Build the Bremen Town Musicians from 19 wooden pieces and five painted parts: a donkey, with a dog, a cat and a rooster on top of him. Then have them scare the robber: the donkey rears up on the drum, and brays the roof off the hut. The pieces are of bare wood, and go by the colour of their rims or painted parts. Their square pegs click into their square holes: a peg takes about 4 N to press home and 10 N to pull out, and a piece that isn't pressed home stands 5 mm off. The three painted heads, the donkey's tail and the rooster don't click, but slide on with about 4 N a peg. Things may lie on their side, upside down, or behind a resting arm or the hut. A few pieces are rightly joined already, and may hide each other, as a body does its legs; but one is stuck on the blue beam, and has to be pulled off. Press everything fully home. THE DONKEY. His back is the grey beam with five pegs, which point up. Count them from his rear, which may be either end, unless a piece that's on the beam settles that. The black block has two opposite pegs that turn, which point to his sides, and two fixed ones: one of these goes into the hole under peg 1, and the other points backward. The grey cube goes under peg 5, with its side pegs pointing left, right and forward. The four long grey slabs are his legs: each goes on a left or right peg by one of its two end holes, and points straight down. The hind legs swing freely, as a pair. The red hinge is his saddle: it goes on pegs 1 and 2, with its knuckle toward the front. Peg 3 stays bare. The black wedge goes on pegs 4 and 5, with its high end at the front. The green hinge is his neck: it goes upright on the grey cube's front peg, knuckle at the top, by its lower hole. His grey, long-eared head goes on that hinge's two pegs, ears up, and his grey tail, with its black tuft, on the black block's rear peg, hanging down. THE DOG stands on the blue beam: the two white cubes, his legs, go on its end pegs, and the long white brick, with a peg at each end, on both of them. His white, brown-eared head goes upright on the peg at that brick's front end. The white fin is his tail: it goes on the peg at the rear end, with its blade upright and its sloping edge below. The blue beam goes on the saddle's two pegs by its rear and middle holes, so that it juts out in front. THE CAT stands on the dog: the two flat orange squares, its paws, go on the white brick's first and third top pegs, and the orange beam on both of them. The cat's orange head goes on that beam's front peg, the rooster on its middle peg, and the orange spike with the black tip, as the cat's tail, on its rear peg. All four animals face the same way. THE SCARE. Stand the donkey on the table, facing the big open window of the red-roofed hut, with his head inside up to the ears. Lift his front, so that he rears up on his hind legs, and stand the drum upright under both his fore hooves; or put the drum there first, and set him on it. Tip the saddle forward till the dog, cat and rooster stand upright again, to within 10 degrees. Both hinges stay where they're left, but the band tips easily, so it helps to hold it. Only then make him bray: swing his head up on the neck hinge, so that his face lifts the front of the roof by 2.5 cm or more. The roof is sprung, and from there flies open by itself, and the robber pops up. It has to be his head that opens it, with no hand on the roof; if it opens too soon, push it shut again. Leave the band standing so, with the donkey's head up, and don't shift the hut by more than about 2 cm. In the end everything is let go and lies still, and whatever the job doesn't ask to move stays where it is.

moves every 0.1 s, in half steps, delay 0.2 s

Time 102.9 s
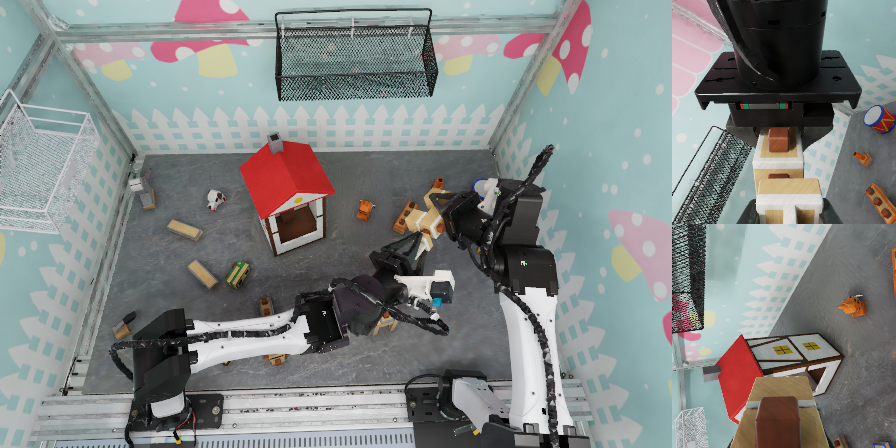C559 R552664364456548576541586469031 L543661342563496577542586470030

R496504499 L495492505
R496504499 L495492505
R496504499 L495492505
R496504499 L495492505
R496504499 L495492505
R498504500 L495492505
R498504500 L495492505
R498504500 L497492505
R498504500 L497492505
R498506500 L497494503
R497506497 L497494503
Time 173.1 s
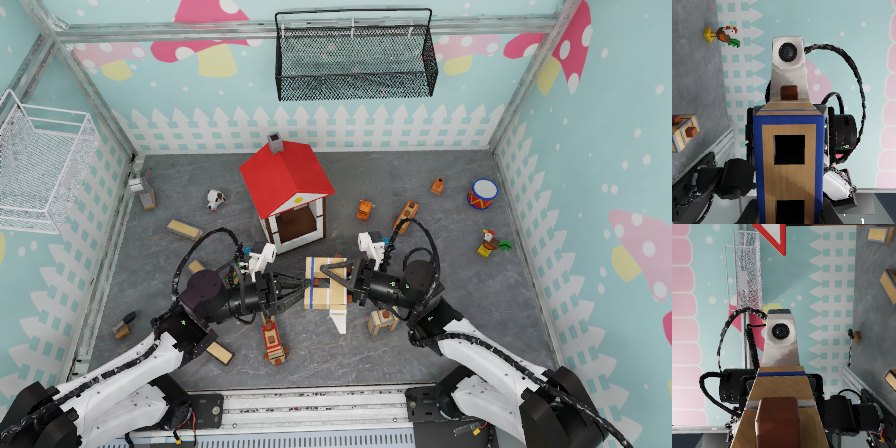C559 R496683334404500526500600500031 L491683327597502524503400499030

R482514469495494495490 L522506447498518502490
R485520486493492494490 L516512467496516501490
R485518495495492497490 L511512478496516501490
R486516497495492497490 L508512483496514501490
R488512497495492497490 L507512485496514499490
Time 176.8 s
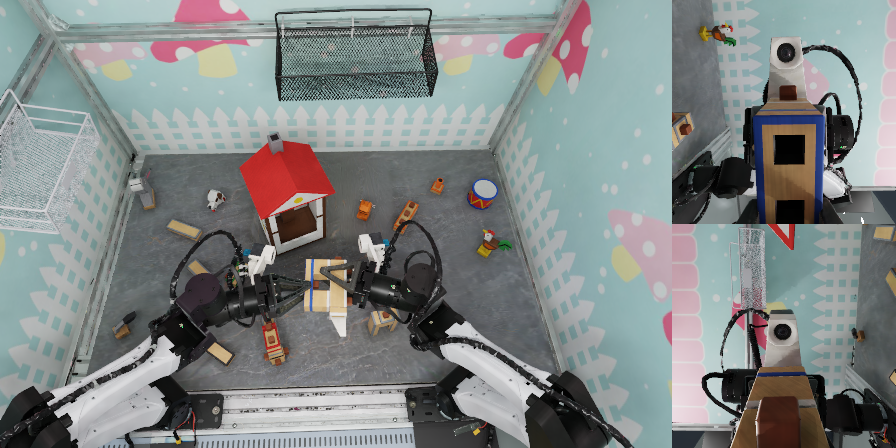C559 R496682333404499527499600501031 L491682325597501524502400498031

R506468501510500508490 L501502496
R506470499510500508490 L500504498
R506470499510500508517 L498504498
R506470499510500508517 L498504498
R506470499510500508515 L501504496
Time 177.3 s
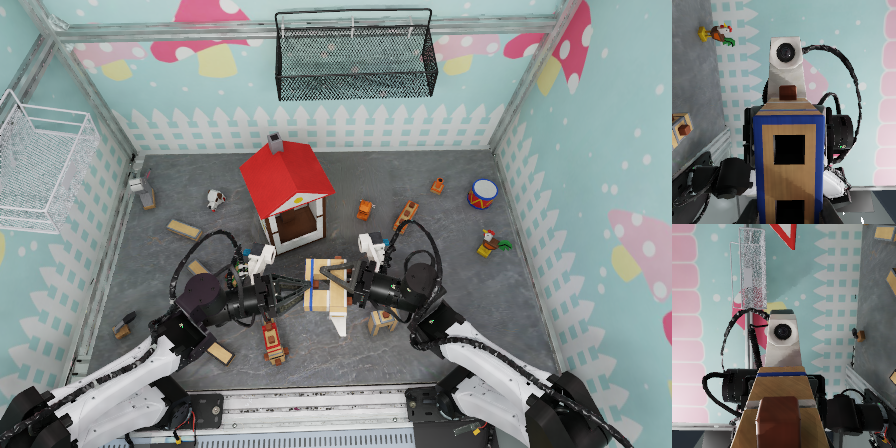C559 R496681333404499527499600502031 L491682325597501524501400498031

R507470506510504508500 L500504498
R507470508508506508500
R507472506508506508500
R518478502507506508500
R533480501507506506500
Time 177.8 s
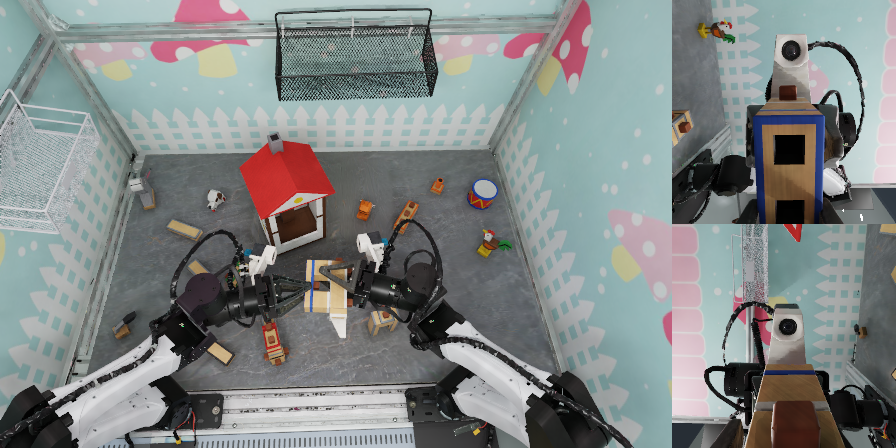C559 R495680332403498524498600503046 L491682325597501523502400498031

R557484490507504506500
R577490486505506503500 L498504502
R565494485505504503500 L498508502
R553498483 L497510503
R547504484 L497512505495496503490
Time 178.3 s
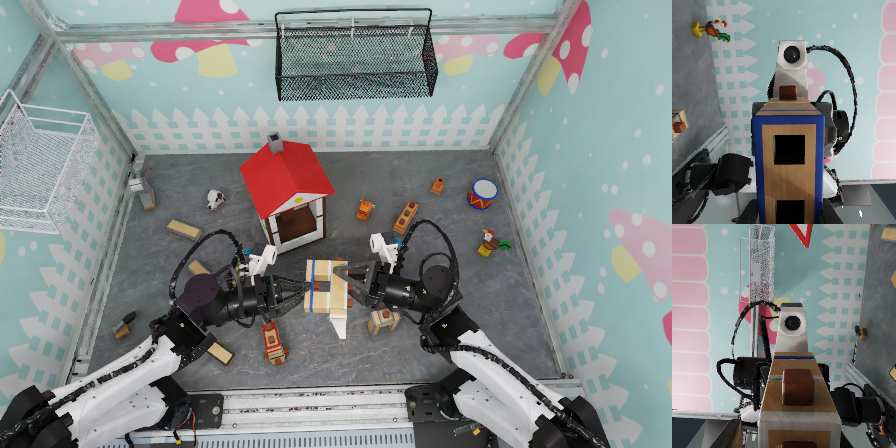C559 R503678331403496525498600506047 L492681324598499522500400496031

R548506486 L497514505493496503490
R542506485 L496514507495494503490
R532510486496500501500 L496512507495494503490
R521520490490500498500 L498504508
R515530497484500497500 L499498506
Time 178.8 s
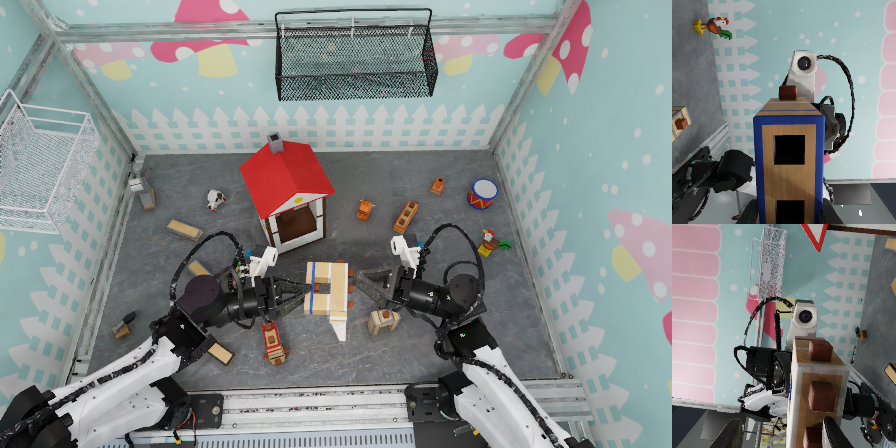C559 R512676328404493526496599512047 L492682324598500522501400498031

R512536501480502498500 L499496506
R512538503480504498500 L499496506
R512540503478504497500 L499496506
R512538503478504497500 L499496504
R511534506480504498500 L499496506
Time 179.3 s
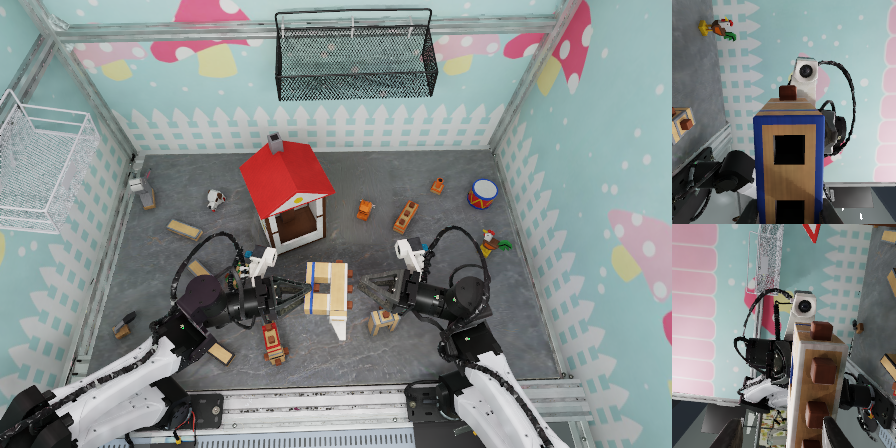C559 R515677326403495524497599510047 L491683324597501523501400499031

R509530506482504498500 L499496506
R507526506485506501500 L497496505
R505522505487506501500 L499496504
R505522507487506501500 L499496504
R505518507489506502500 L499496504
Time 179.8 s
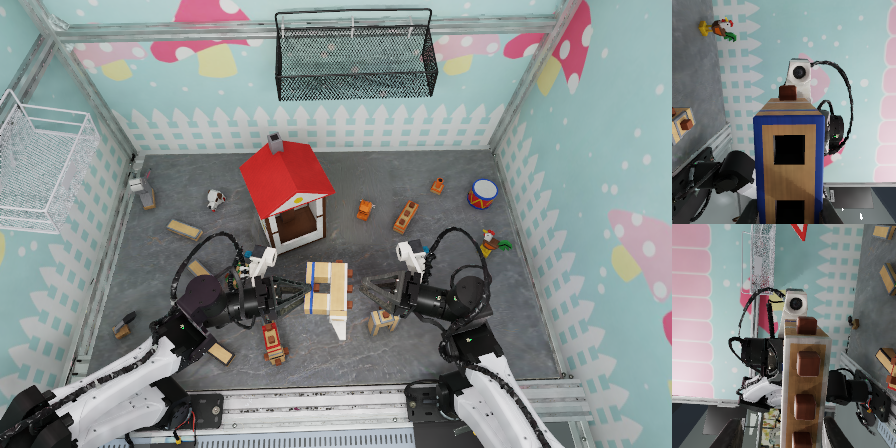C559 R515679326403497523499600507047 L491683324597501523502400499031

R507516508490506500500 L497496505
R507516508490506500500 L497496505
R505516507490506500500 L499496504
R505516507490506500500 L500496502
R505514507492506500500 L500496502
R507514508492506500500 L499496504
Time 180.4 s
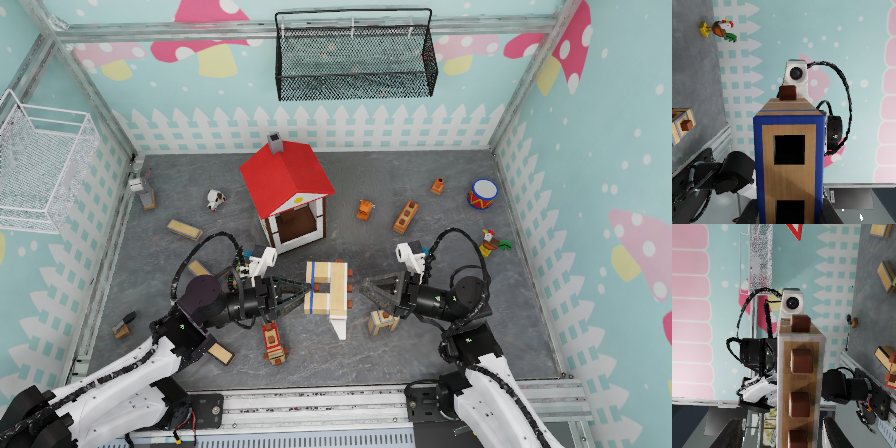C559 R515680326403498523499600505047 L491683324597501523502400499031

R507514508492506500500 L499496504
R505514507492506500500 L499496504
R505514507492506500500 L500496502
R505512507492506500500 L500496502
R507512508492506500500 L500496502
R507512508492506500500 L498496502
R505512507494506501500 L498496502
R505512507494506501500 L500496502
R507512508494506501500 L500496500
R507512508493506503500 L500496500
R507512508494506501500 L500496502
R507512508494506501500 L498496502
R505510507494506501500 L500496500
R510506512492510500500 L499492506498496498490
R515500518492512498500 L499488512497490497490
R523490527491518496505 L496482526495480495490
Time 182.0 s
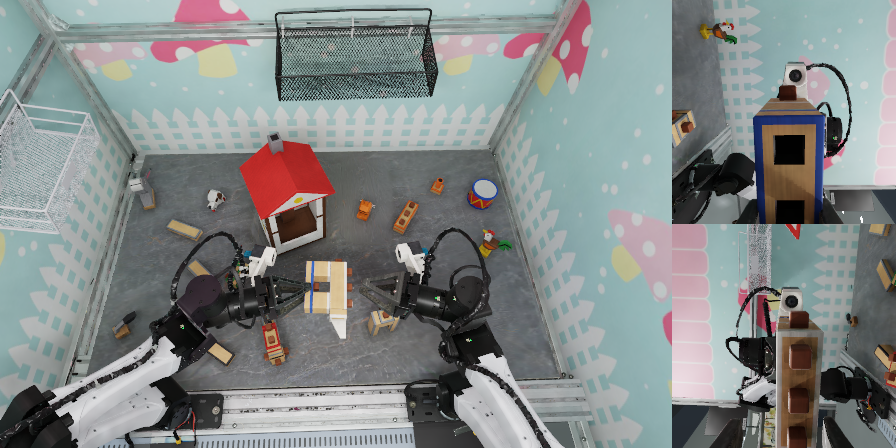C559 R515680326403498523499600505047 L491683325597501524502400499031

R529478535491522494505 L497474534493474492490
R535468534490526492507 L501464543492466490490
R542470534486528489505 L501454549490460488490
R543476526483530486507 L504446556491454486490
R543482520479530485505 L505444562491450486490
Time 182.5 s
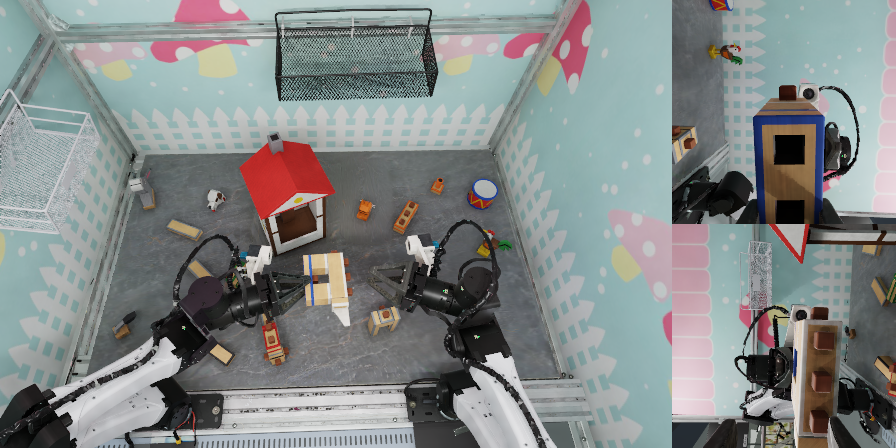C559 R519675330405501531502600503054 L491683329593502536501400504031

R534494512477526485506 L504454564490448488490
R528502510476524487500 L501462562490450492490
R520516511478520489500 L498466549493460492490
R507524516481518494500 L494468538495468493490
R498524520485514495500 L494470529497476493490
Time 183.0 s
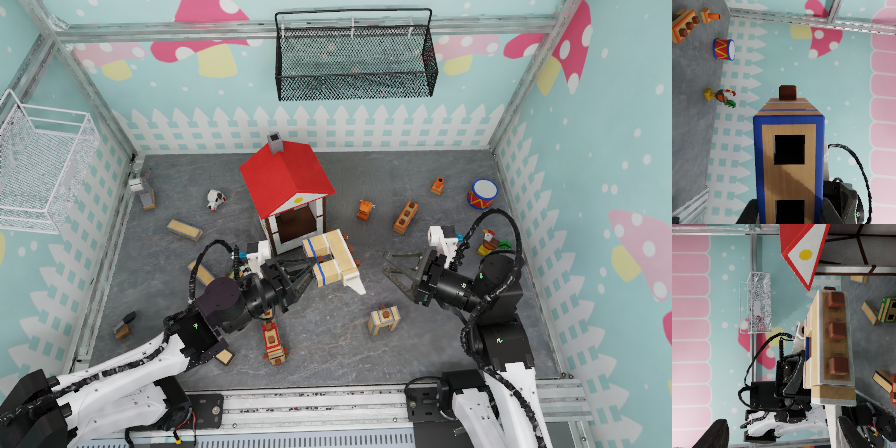C559 R525665331411510544510599497062 L494679338579504561496401511031

R493520521488512497500 L497472524499482494490
R493514523490512498500 L502472519499484494490
R493510523492512498500 L503470513501490494490
R493506521494512501500 L505468507503494495490
R493502521496512501500 L503466507504496493490
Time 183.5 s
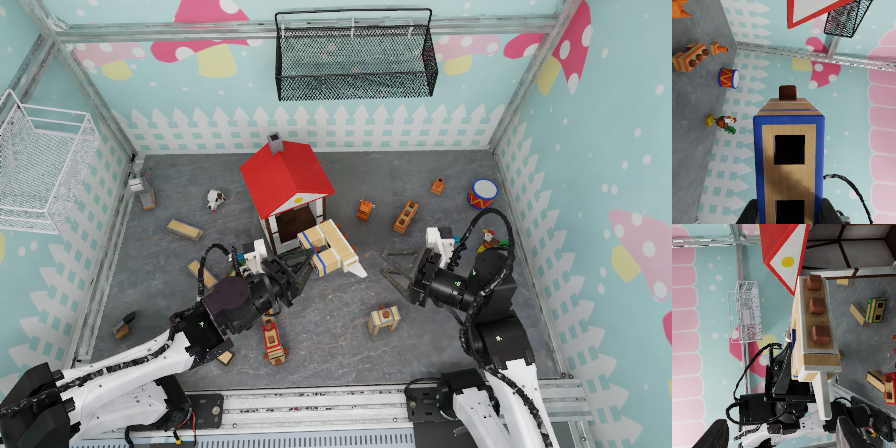C559 R523668333412515545513599492062 L493680341572506569495401513031

R498498518498510502500 L503466505504498493490
R502494517500510502500 L505466503504500493490
R505492515501510504500 L505466503504500493490
R506490511501508504500 L505466503506500493490
R504490509501508504500 L505466503506500493490
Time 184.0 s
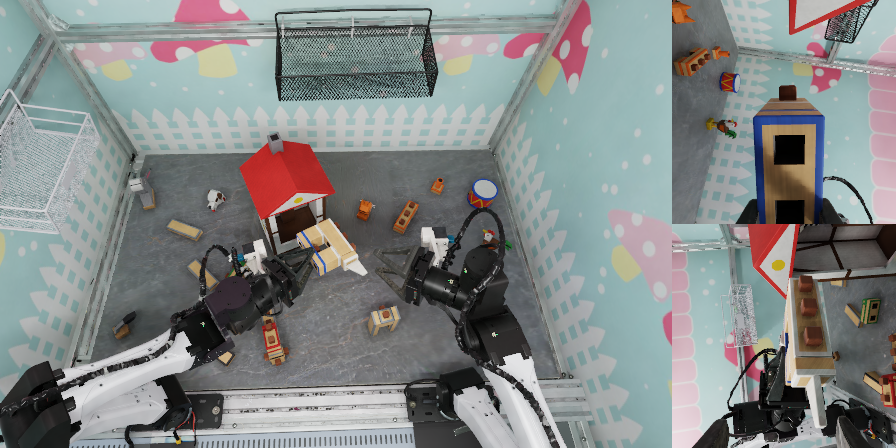C559 R522670334413517546514598489062 L492680342571506570495401514031

R504492509501508504500 L505466503506500493490
R504492509501508504500 L505466503506500493490
R504494509501506504500 L505466503506500493490
R505494507500506502500 L506470501503500495490
R505496507500506502500 L504478501
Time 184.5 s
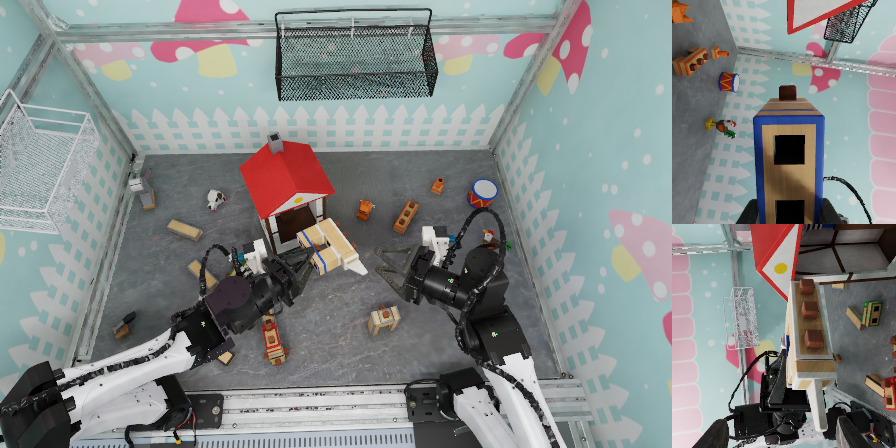C559 R522670335413517547513599490062 L492679342571506570494401514031

R505496507500506502500 L502490500
R505496507500506502500
R505496507500506502500
R505496507500506502500
R505496507500506502500
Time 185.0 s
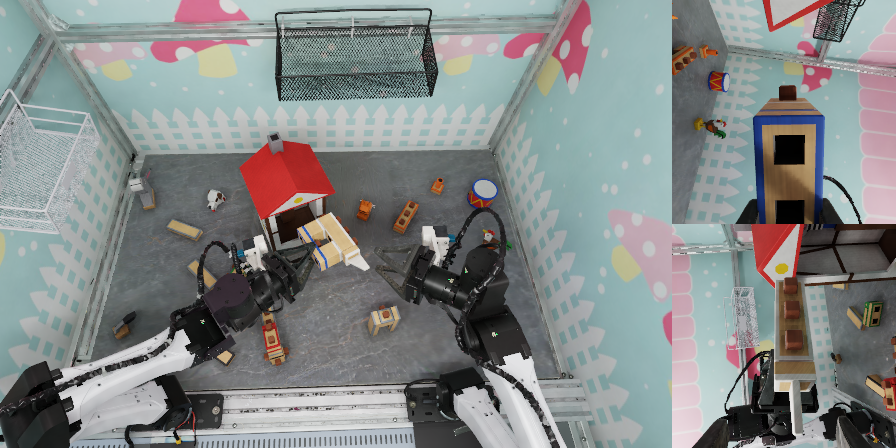C559 R522669335413517547513599490062 L493676343571503571492401512031

R503496505
R502496502
R502494502
R500496500
R500494500
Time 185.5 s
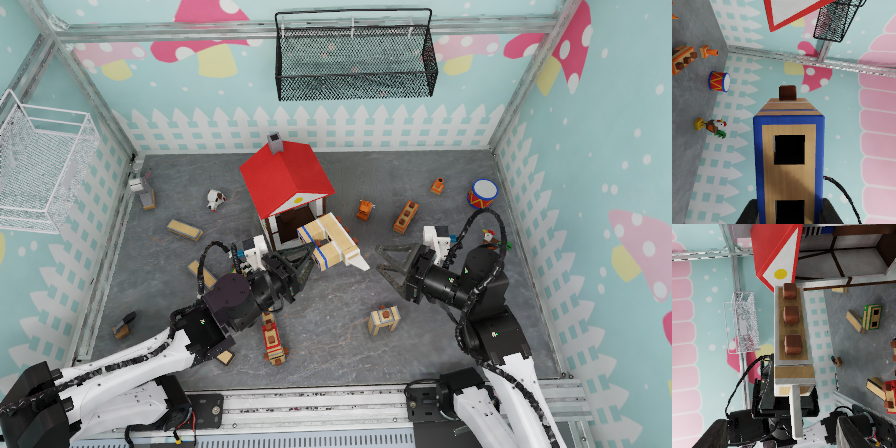C559 R522670336414517549513599489062 L493676343571503571492401512031

R500494500
R500494500
R500494500
R500494500
R500494500
R500496500
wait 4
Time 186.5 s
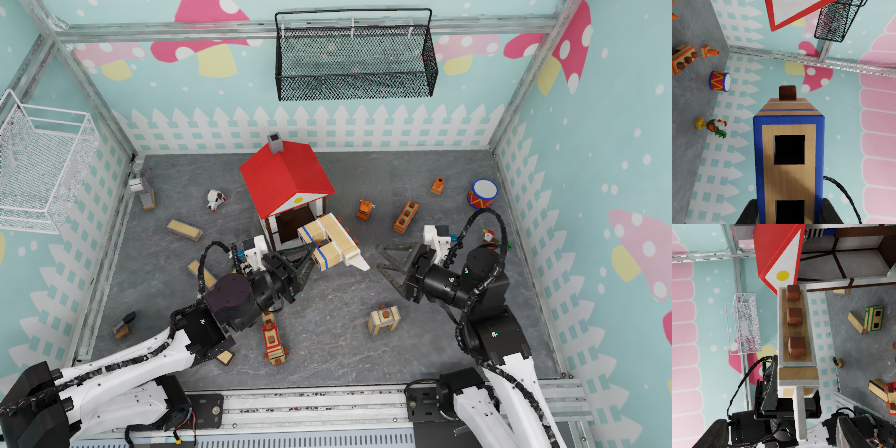C559 R522669336414516549512599489062 L493676342571503570492401512031

R486520509497498503500
R471538520493498505500
R459548528492496507500
R459552536489498506500
R462524535497502505500
R467498530505504507500
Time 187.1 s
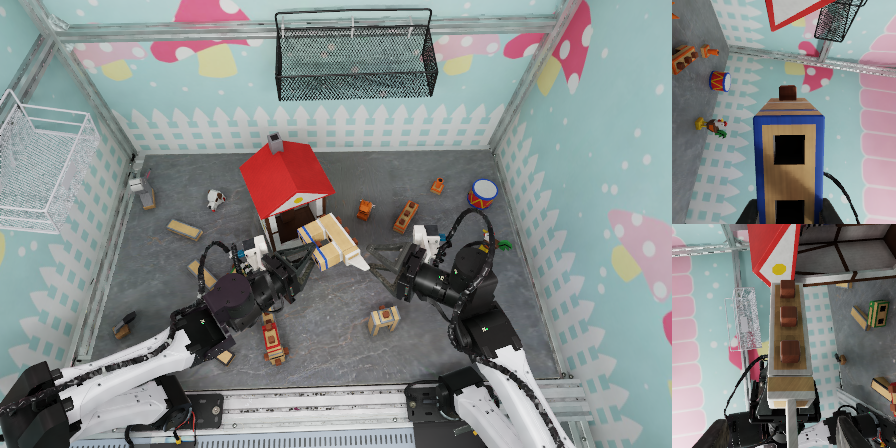C559 R517674338412516545511598486062 L493676342571503570492401512031

R477488520507504506500
R481492520505504503500
R481500520
R480504518
R482498515
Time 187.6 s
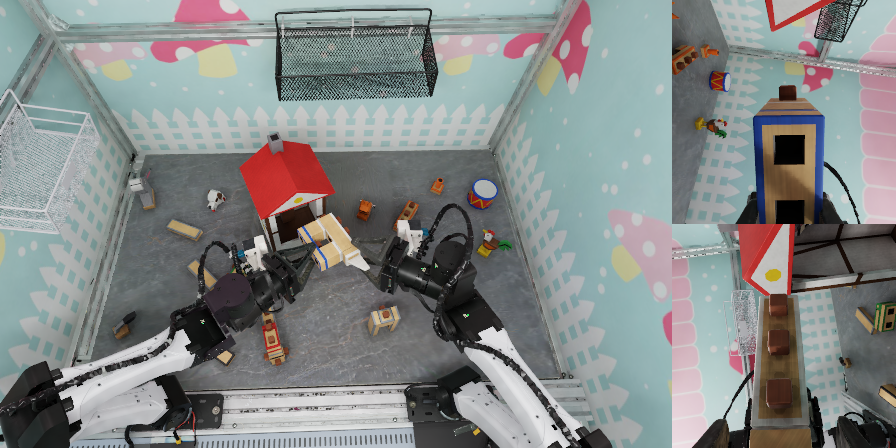C559 R511675343412514546509599486062 L493676342571503570492401512031

R487492513
R487492513
R489494512
R487496512
R487496512
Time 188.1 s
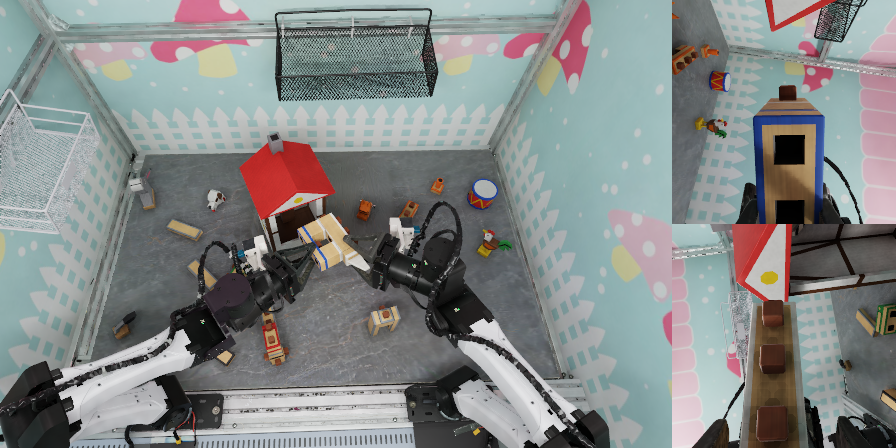C559 R508676344412514545509599486062 L493676342571503570492401512031

R490494510
R494496507
R499494504
R499496504
R500496502
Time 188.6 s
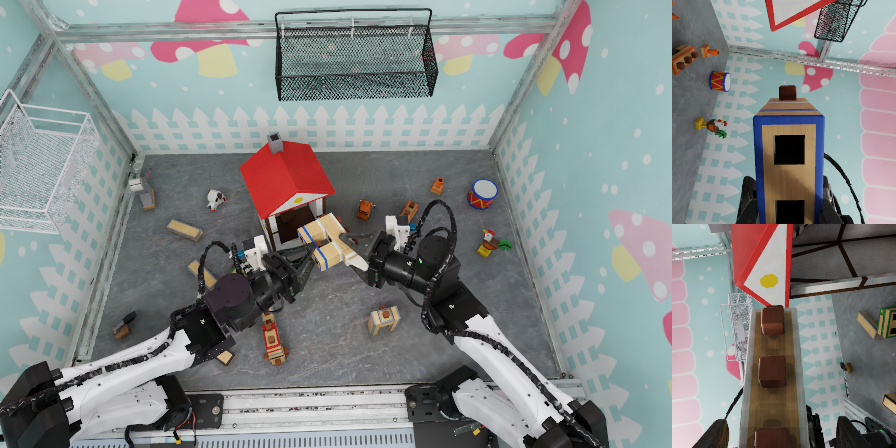C559 R506676345412514546509599486062 L493676342571503570492401512031

R500496502
R500496502
R500496502
R500496502
hold
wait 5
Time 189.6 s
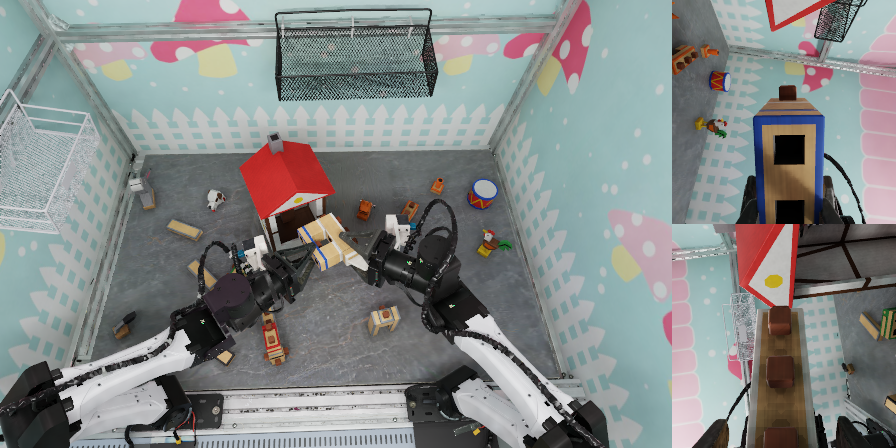C559 R506675346412513546508599487062 L493676342571503570492401512031

R500502500500500500460
R500502500500500500460
R500502500500500500460
R500502500500500500469
R500502500500500500469
R500502500500500500469
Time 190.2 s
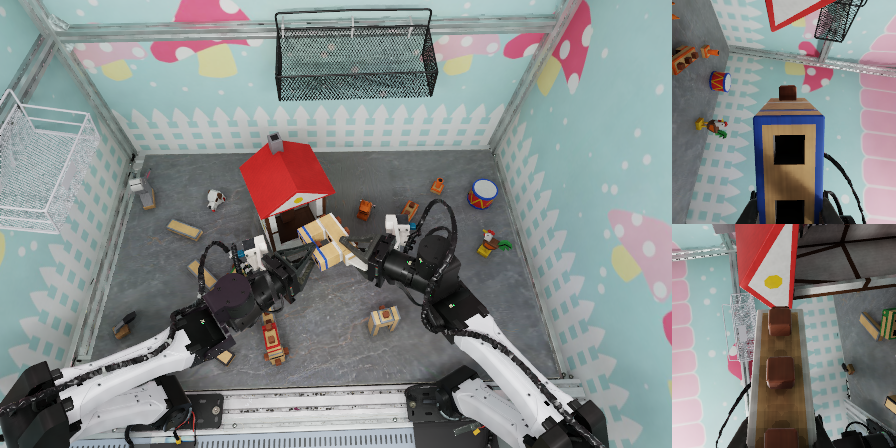C559 R506675346412513546508599487031 L493676343571503571493401512031

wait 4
L500500500500500500518
L500500500500500500518
L500500500500500500516
L500506500
L500512500
L500512500
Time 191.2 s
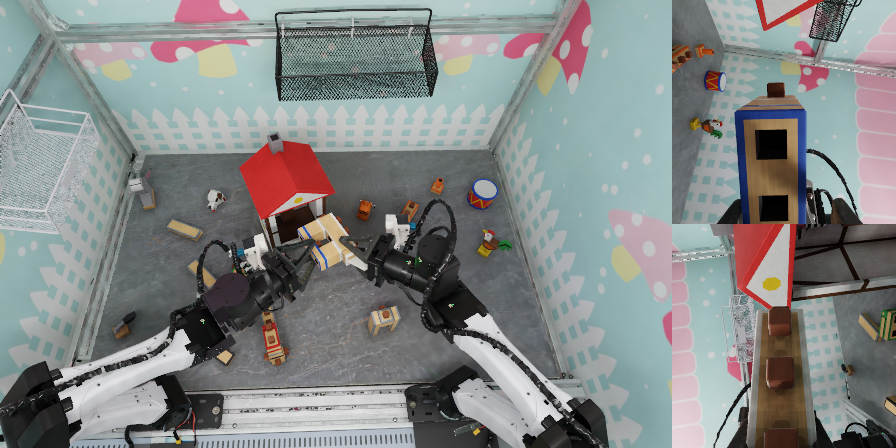C559 R506676346413514547508599486031 L493675343571502571491401511047

L492512492
L485512484
L471512471
L460514460
R502504500 L442528465501496513500
R502506502 L434540475504494519500
R502506500 L435572508506488538500
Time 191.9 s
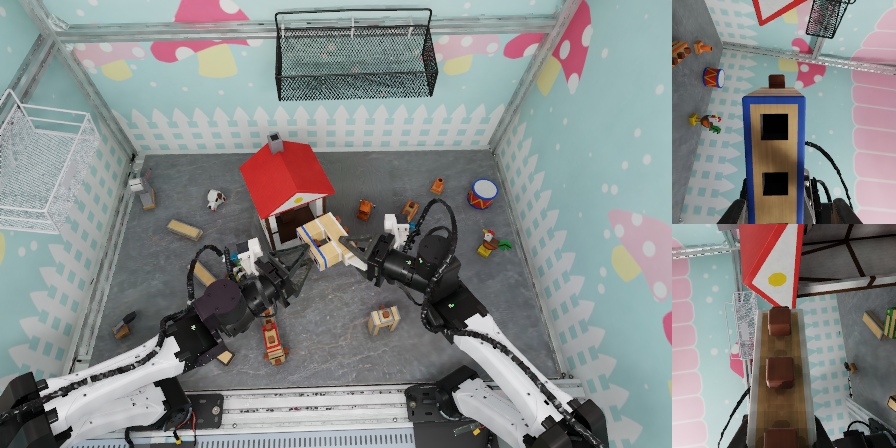C559 R505675346412512546507599487031 L490672338571500570489401510047

R500506500 L441602536506486555500
R500506498 L464600535501490551500
R500506498 L468604534503496554505
R500506498 L468602536504498556505
R500506498 L473592529501500549500
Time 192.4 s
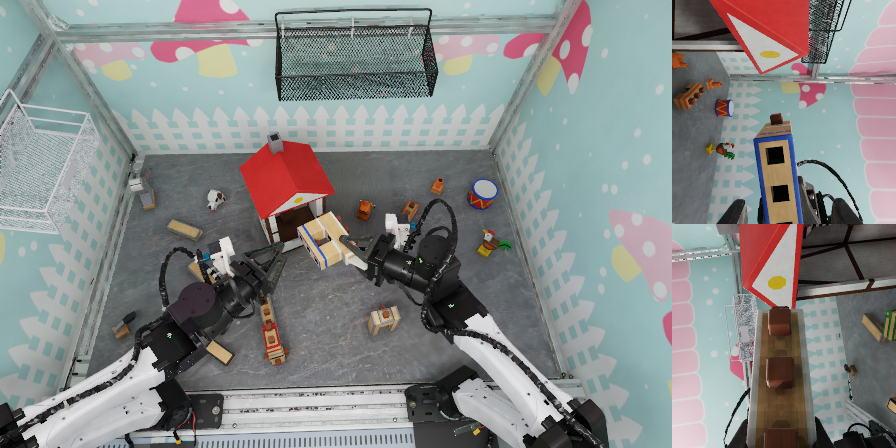C559 R506675346412512547507599487031 L478675341564502576501400502048

R500506498 L468594532501500551500
R500506498 L464594533502502556500
R500506498 L467588528499502549500
R500506498 L463592531499502551500
L461590530499504553500
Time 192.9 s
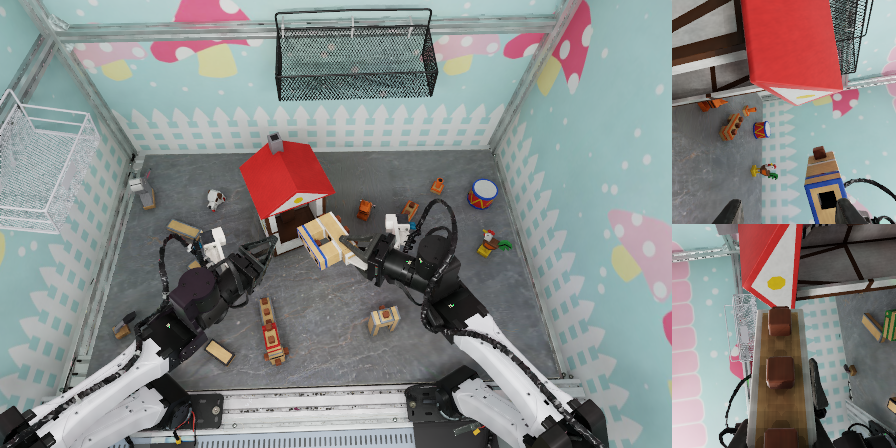C559 R506675346412513547508599487031 L470683350558512580525403497052

L466584525498504547500
L459584530498504549500
L456580531497506551500
L459574528496506544500
L456570531498506547500
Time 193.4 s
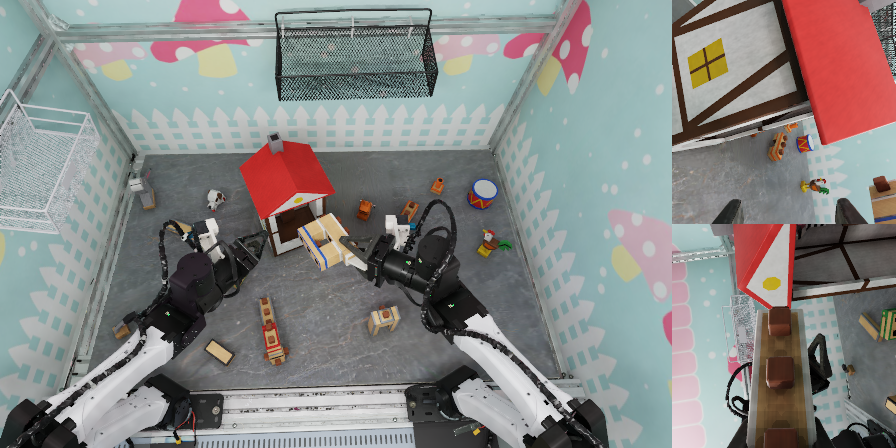C559 R506676346413514547508599486031 L462692358552523582547412495052

L456558533500510547500
L456552531501508543500
L452554532498510545505
L452556532498512547505
L452554532497512542500
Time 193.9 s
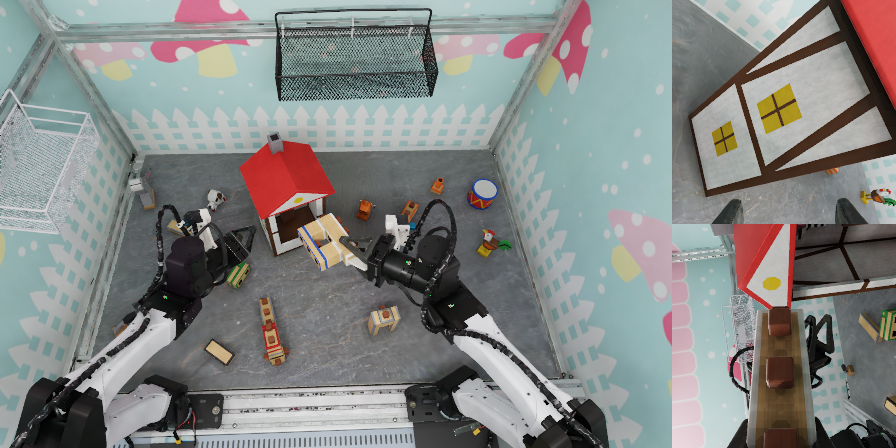C559 R506676346413514547508599487031 L451702367543535583569428495054

L450558532497514542500
L448560532496516544500
L450558532495516542500
L448558534495516542500
L448560532495518542500
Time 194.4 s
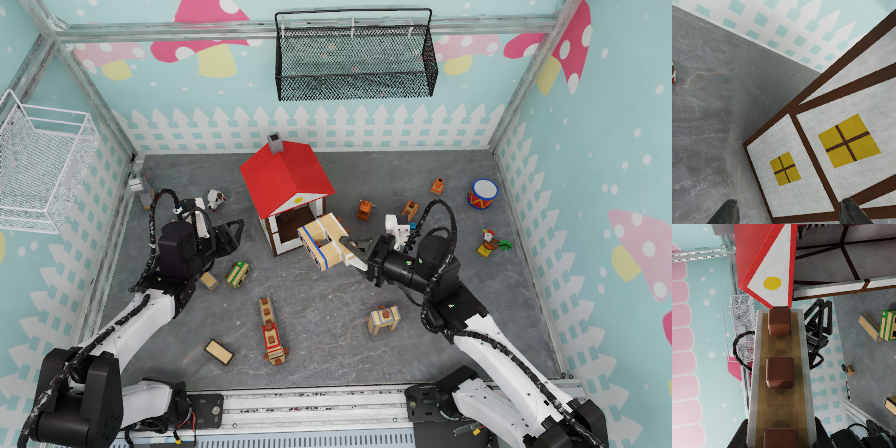C559 R506676346413514547508599487031 L441708376536543583583445492056

L446562531495518540500
L444566531493520540500
L446566531495522540500
L446562533495522540500
L448566532496522538500
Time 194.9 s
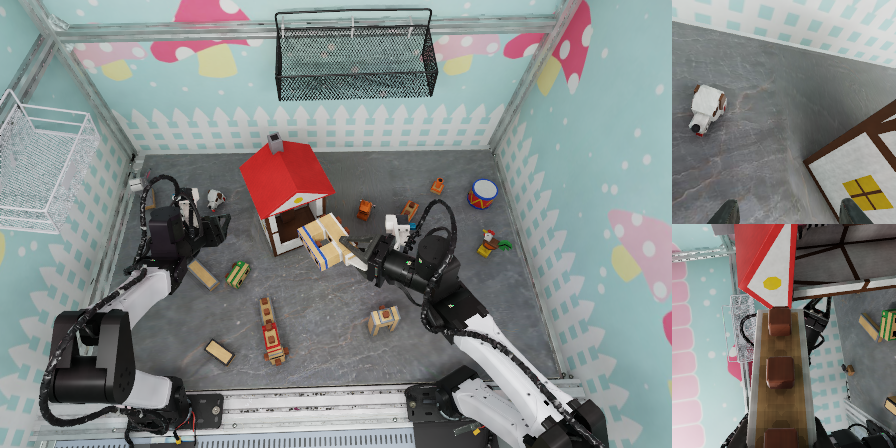C559 R506676346413514547508599487031 L427717387529551581594467487056

L450568534496524536500
L454568531495524534500
L468554517494520525500
L481546514495518521500
L487544512497516516500
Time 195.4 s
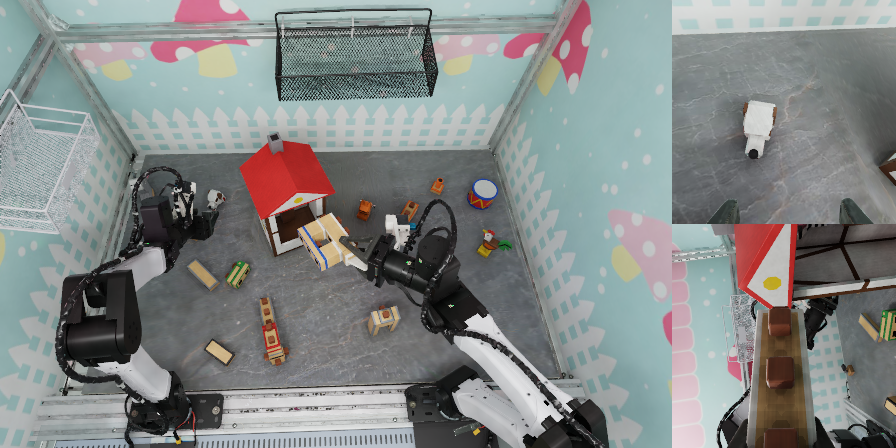C559 R506676346413514547508599487031 L416726397525557579597488478056

L489548514495514513500
L488550508494510511500
L490542506494510509500
L491532504496508507500
L491528502497506505500
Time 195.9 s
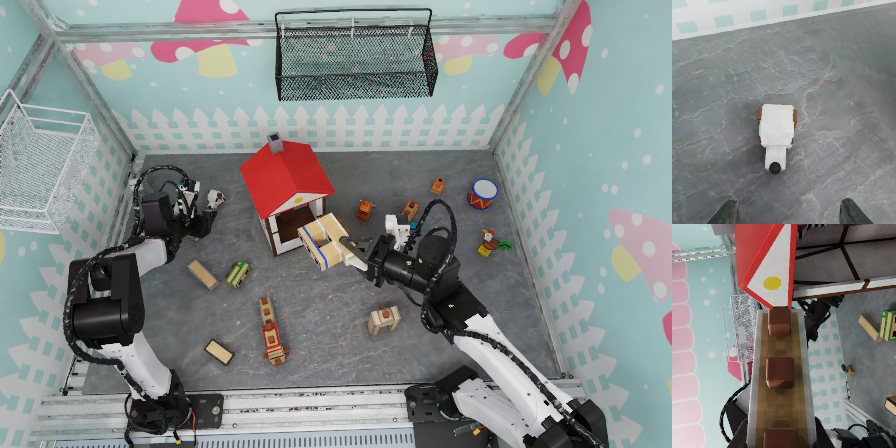C559 R506676346413514547508599487031 L415731401525558577596496473056

L494528501495506503500
L498532502494504501500
L499532504494504501500
L500532498492504498500
L501528494492504498500
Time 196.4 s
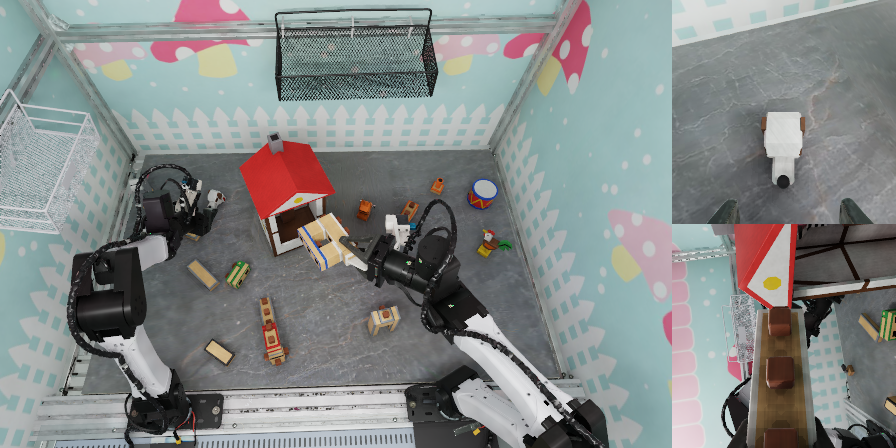C559 R506676346413514547508599487031 L414733404524558578596499471056

L500524490494502499500
L501524488494504499500
L501524488492504498500
L501526486492502500500
L501528486492504500500
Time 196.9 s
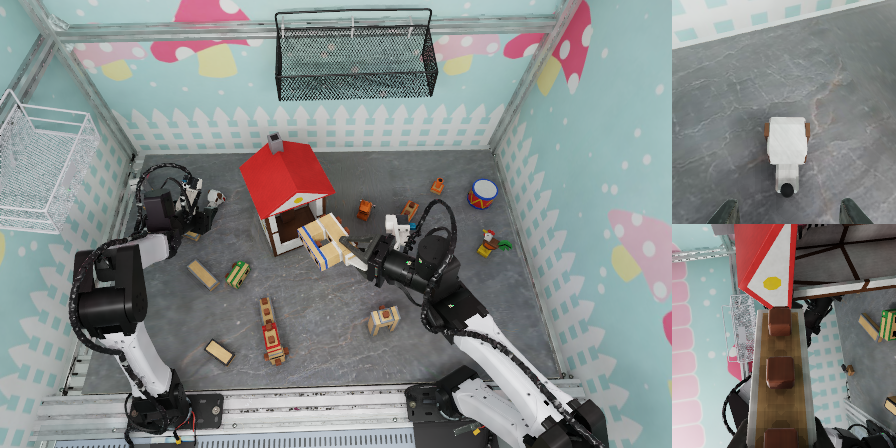C559 R506676346413514547508599487031 L414733405524558578596500471056

L501528486492504500500
L501528486492502498500
L501528486490502498500
L501528486490502498500
L501528486490502498500
L501528486490502498500
L501528486490502498500
L501528486490502498500
L501528484490502498500
L501526486490502498500
L501522486492502498500
L501520486492502498500
L501520486492502498500
L501520486492502498500
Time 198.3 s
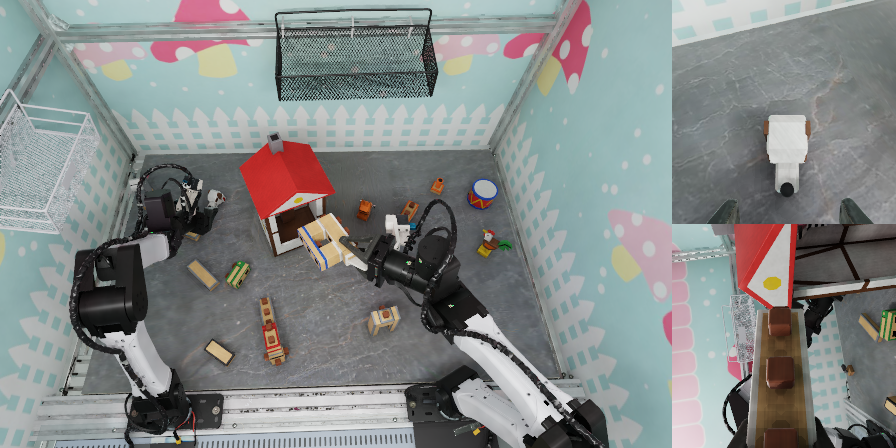C559 R506676346413514547508599487031 L414734405524558578596500470056

L501520486492502498500
L501520486492502498500
L501518488492502498500
L501516488494502499500
L500512492
L501508494
L501508494
L501508494
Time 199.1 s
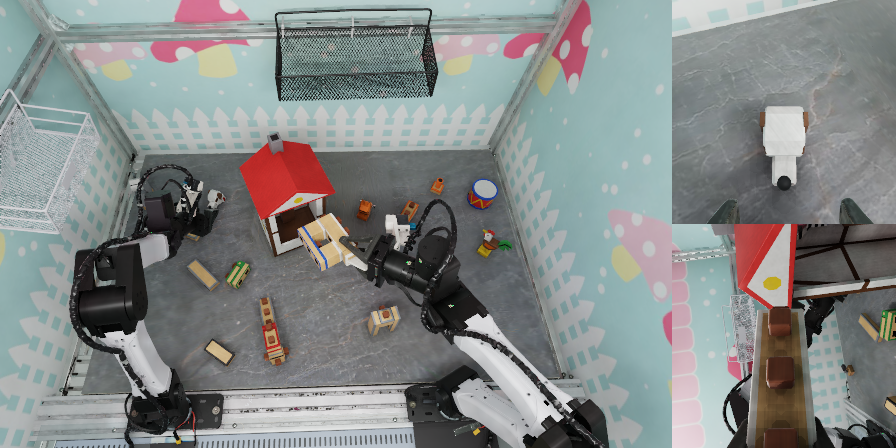C559 R506676346413514547508599487031 L414735404525559576595498470056

L499508494
L501508494
L499508494
L499508494
L499508494
L499508494
L499508494
L499508494
L501506494
L501504496
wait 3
L507508516500502500500
L514516530500504500500
L513520544
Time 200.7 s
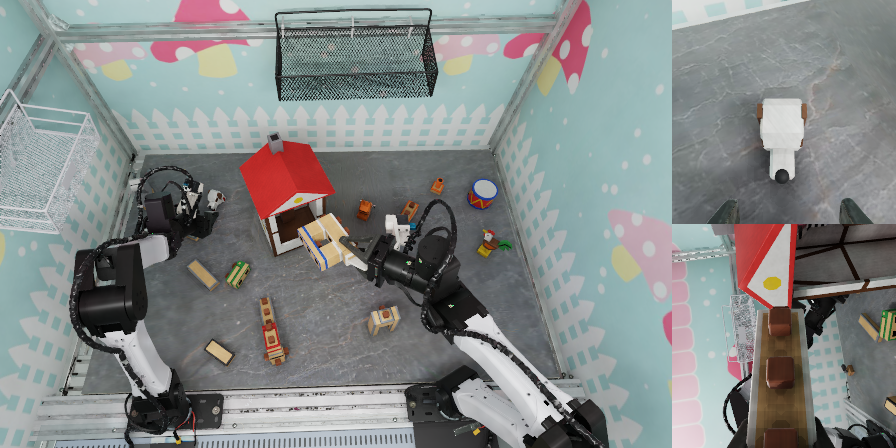C559 R506676346413514547508599487031 L414736403526560576595498469056

L509508553504500501500
L507490544508500502500
L511486541508500502500
L510488537508498502500
L510490537508498502500
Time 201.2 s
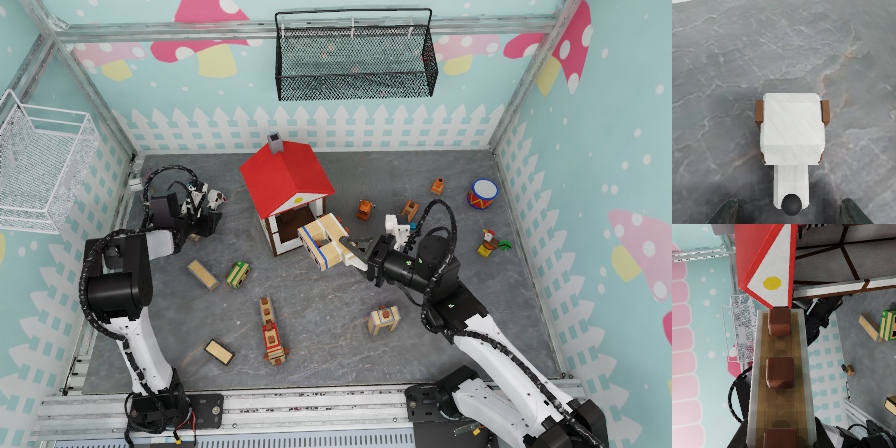C559 R506676346413514547508599487031 L414743408527563573595496469056

L509490535508498502500
L507492534508496502500
L507494534506496501500
L506494528504496501500
L505498526504494501500
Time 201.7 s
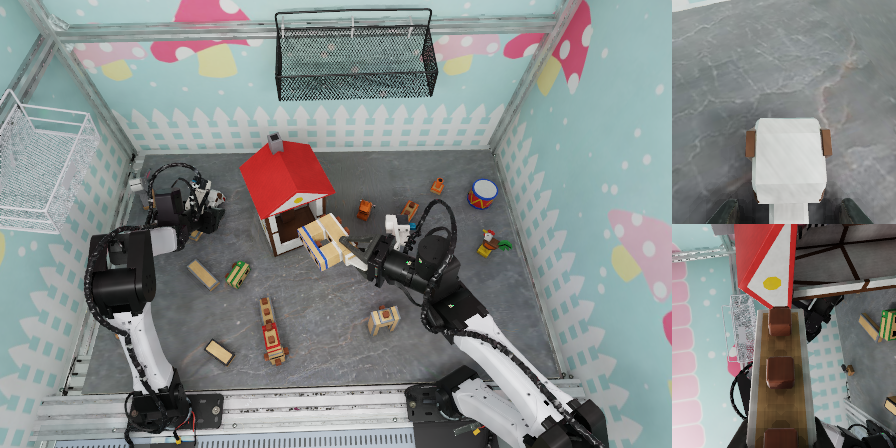C559 R506676346413514547508599487031 L416744411527561574594497467056

L505500524502494502500
L502500521502496502500
L499500516
L497500512
L498500510
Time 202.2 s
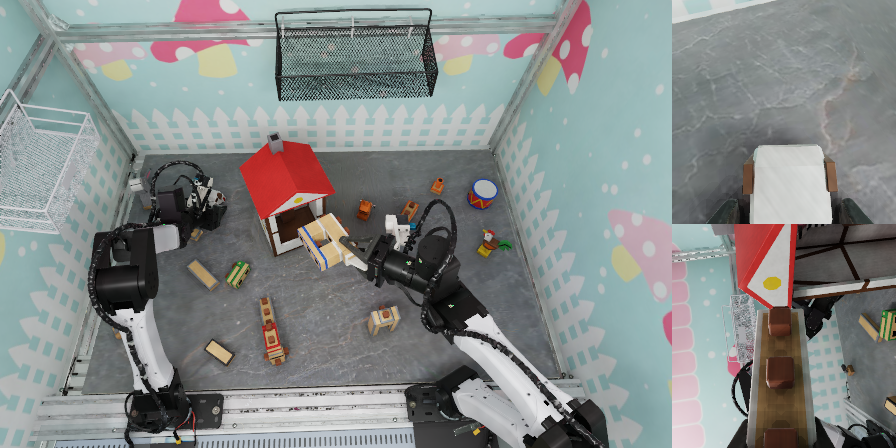C559 R506676346413514547508599487031 L417744414528560575594498467056

L498500510
L498500510
L498500510
L500500510
L498500510
L499500506
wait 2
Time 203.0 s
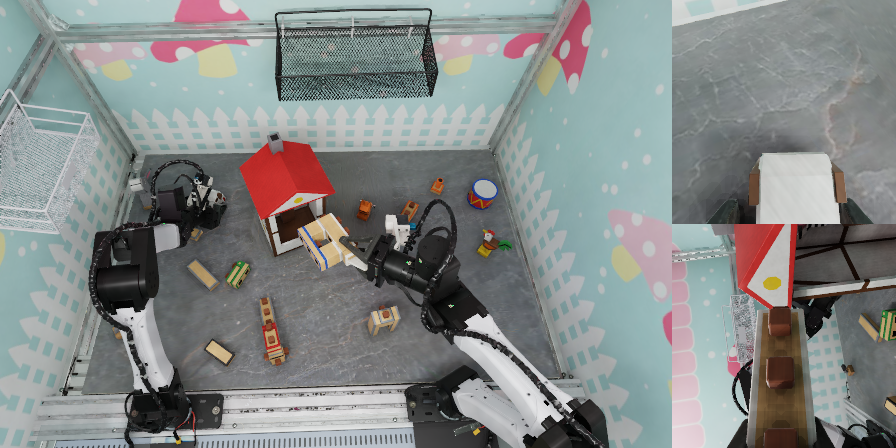C559 R506676346413514547508599487031 L416744415527560575595498467056

hold
hold
hold
hold
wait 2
L500500500500500498460
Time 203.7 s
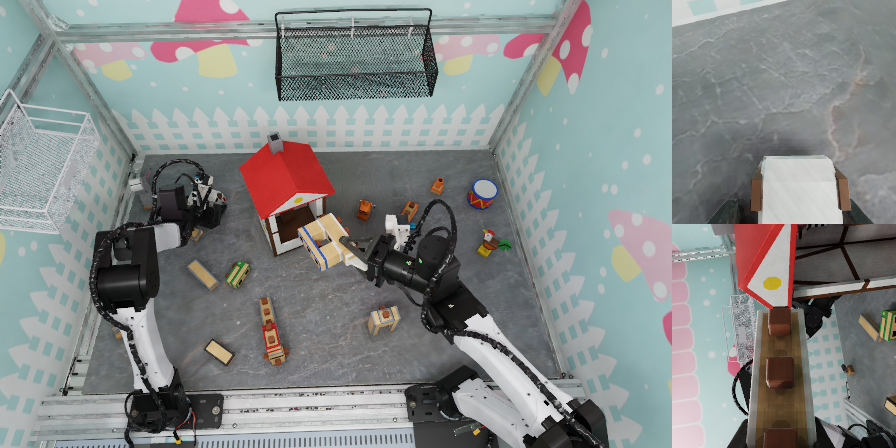C559 R506676346413514547508599487031 L416744415526561575595499469056

L500500500500502498460
L502500500500502498463
L502498500500502498476
L502498498500502498476
L502498498500502500476
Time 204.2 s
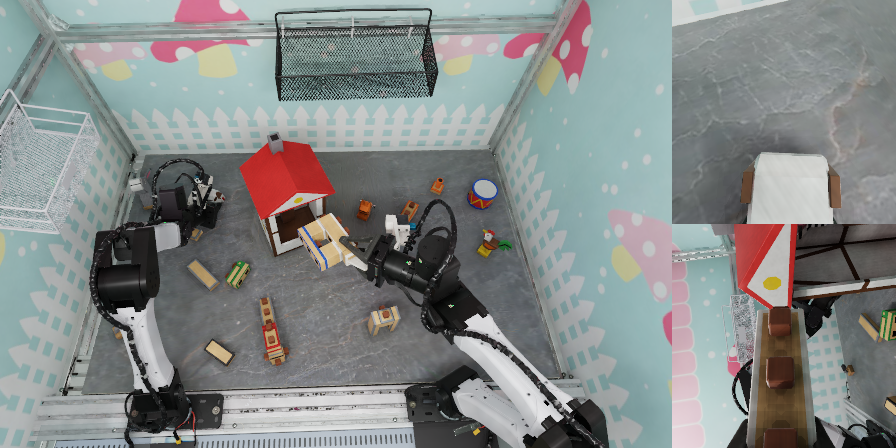C559 R506676346413514547508599487031 L416744415525561575595499469025

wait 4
L502490498
L500480498
L500462498
L502444498
R500508498506498489490 L510430474498514502490
R501516496513494480490 L519414453495526503490
R501514496513494478490 L520414457500526502490
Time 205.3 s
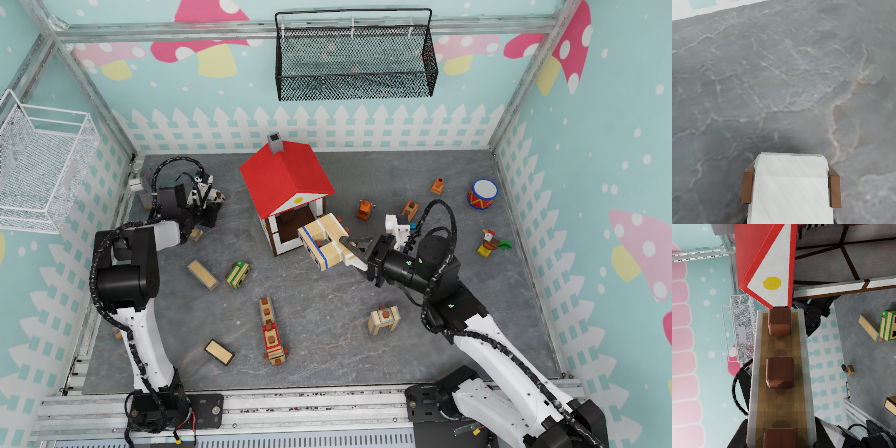C559 R506676346413514547509599487031 L416744415526563573595497469025

R500512492520490474490 L528418445500532502490
R498506489525486471490 L528432430496534499490
R498502489524486477490 L522448437496530499490
R497504487526484475490 L522450427495530497490
R498508483527480471490 L525454415493532496490
